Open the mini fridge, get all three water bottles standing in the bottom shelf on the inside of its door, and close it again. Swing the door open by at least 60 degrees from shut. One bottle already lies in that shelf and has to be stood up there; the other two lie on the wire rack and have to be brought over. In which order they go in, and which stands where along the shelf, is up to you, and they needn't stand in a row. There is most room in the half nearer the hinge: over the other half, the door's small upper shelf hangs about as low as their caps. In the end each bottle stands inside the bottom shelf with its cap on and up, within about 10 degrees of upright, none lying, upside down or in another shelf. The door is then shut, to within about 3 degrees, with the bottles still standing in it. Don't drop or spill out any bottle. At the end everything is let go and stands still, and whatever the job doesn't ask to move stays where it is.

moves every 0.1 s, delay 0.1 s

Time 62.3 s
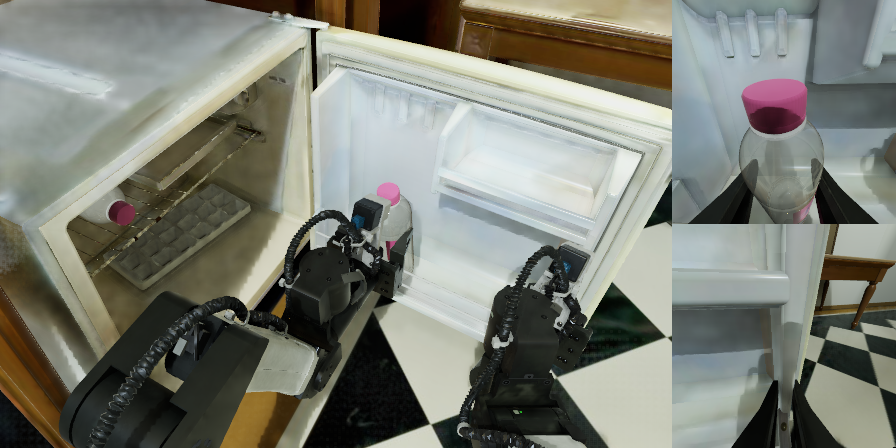C543 R573624355565510575575499434015 L521626382552491585586502448054

L526484474513502494490
L532485473510504495490
L533487474509503496490
L530487476508502495490
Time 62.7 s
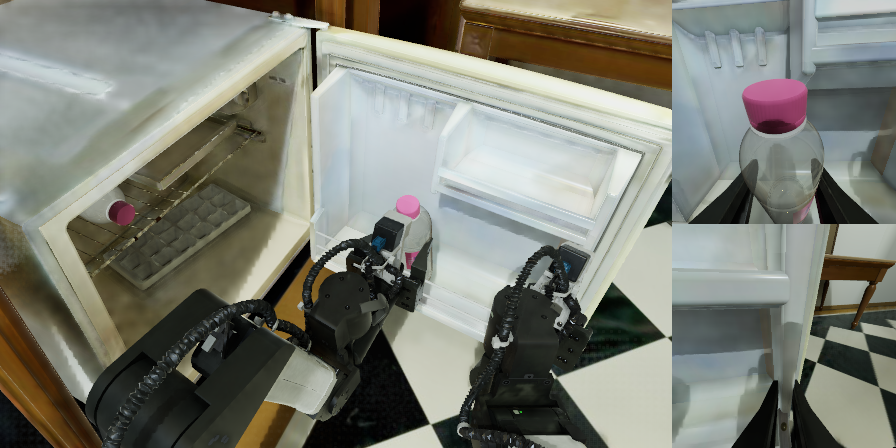C543 R573624355565510575575499434015 L528625377550485585586504449054

L531487476508503495490
L534487476507504495490
L526492485502504498490
L517497494498504500490
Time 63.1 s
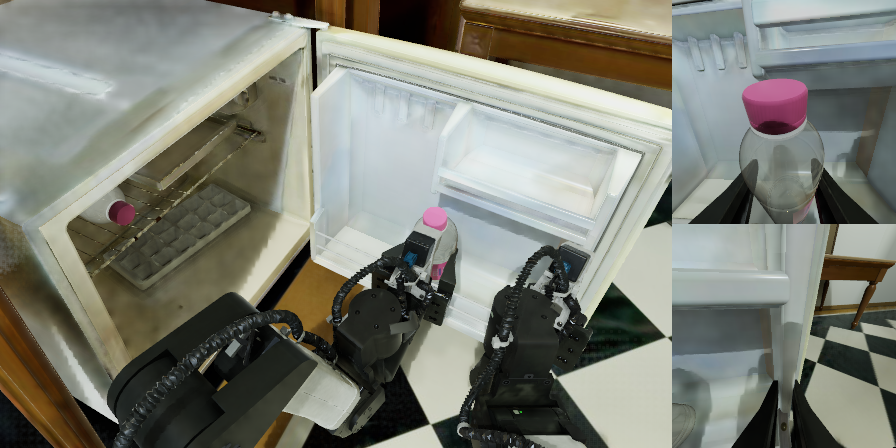C543 R573624355565510575575499434015 L536625372549484586587505451054

L511500502493504503490
L508502506489504505490
L508503506486504506490
L509504505484504507490
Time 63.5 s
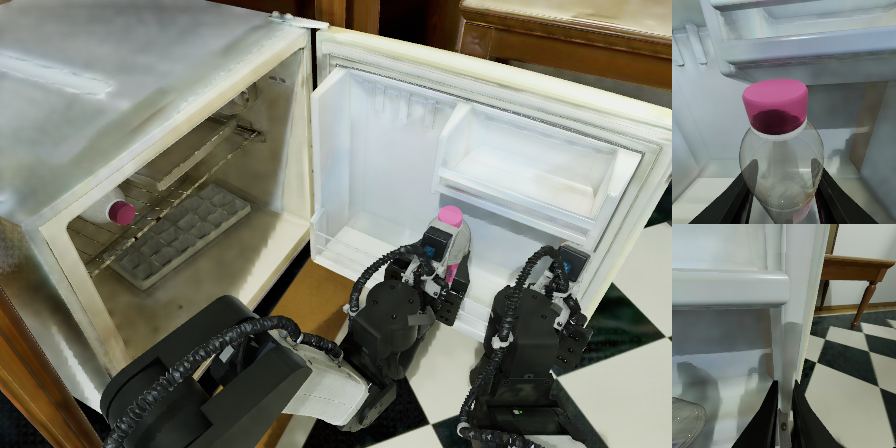C543 R573624355565510575575499434015 L539626372551492586586506450054

L508505504484504506490
L507505504485504506490
L505505501490504503490
L504504499494504501490
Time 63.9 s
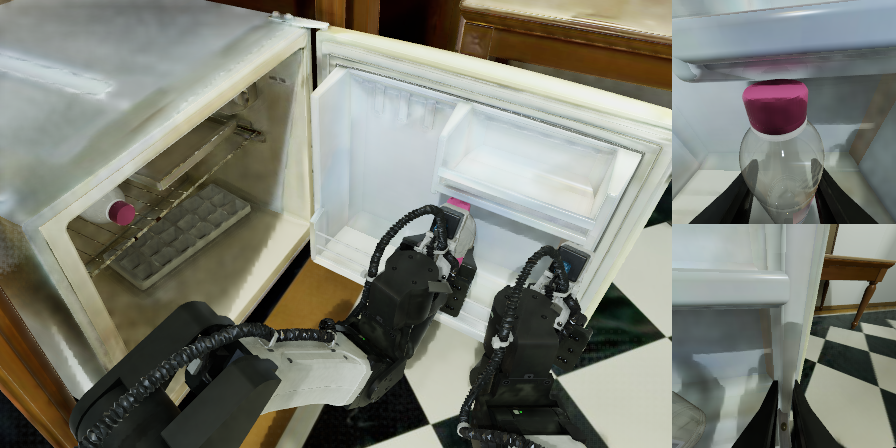C543 R573624355565510575575499434015 L541626374550508586586506449054

L503503497497504499530
L504503497498504499530
L504503497498504499524
L504500497499504499500
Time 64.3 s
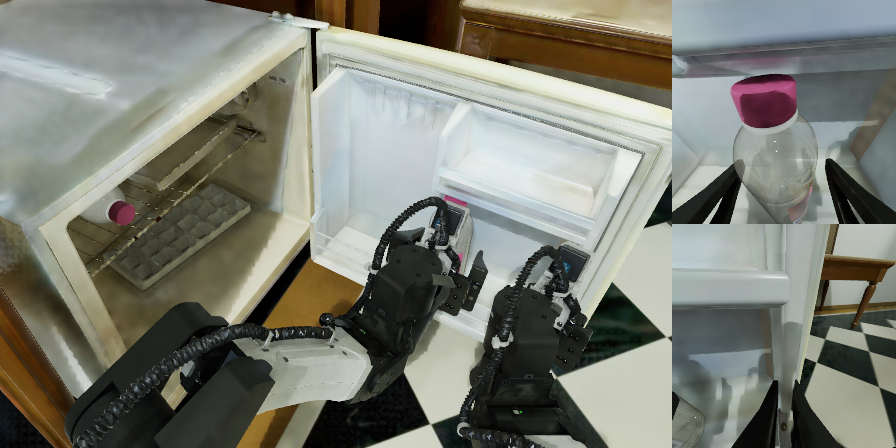C543 R573624355565510575575499434015 L541627374550512586586506449082

L504499498499504498500
L503498498500504498500
L503498499
L502498499
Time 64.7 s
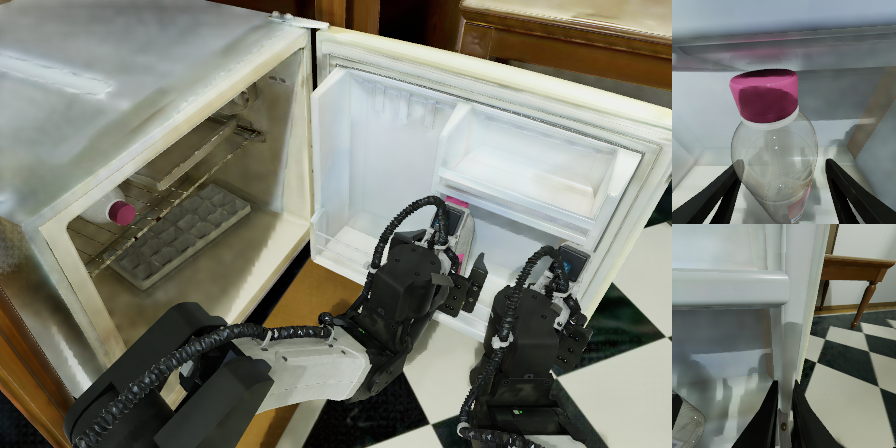C543 R573624355565510575575499434015 L541627374552513584585505447082

L501498499
L500498500
L500498500
hold
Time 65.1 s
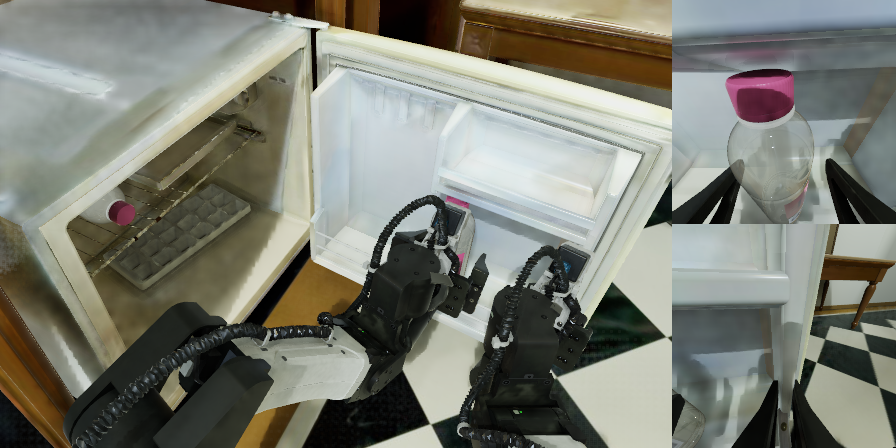C543 R573624355565510575575499434015 L542627373554513583584504446082

L499498500
L499498500
hold
hold
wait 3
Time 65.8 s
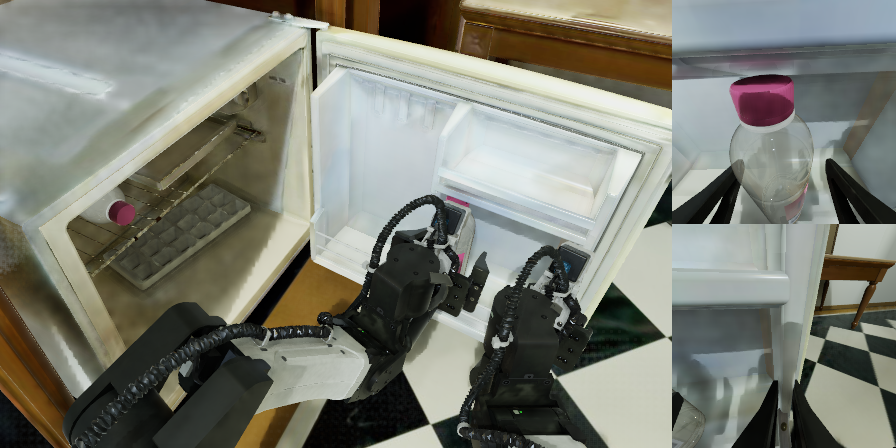C543 R573624355565510575575499434015 L542626373554512584584504446082

hold
L499502500
R500500500500500500540 L495499493
R500500500500500500540 L491497487
R501501500500501501540 L480493472
R502505498498502501514 L473493460
